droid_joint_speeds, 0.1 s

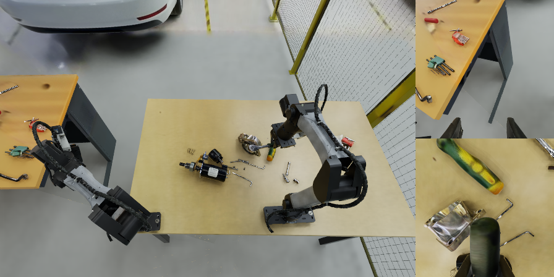R joints 4 83 69 -72 -8 82, 258 -268 156, 8 15 -99, -97 -21 -11, 23. L joints 53 61 42 -15 15 29, 241 555 210, 69 49 -53, 40 -87 -29, 42. Camera -185 38 957, 52 -3 -86, -5 -100 1

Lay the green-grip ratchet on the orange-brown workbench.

[0.77, 0.30, 0.31, 0.24, -0.04, 0.15, 1.00, -0.76, -0.65, 0.04, -0.75, -0.11, 0.26, 0.45]
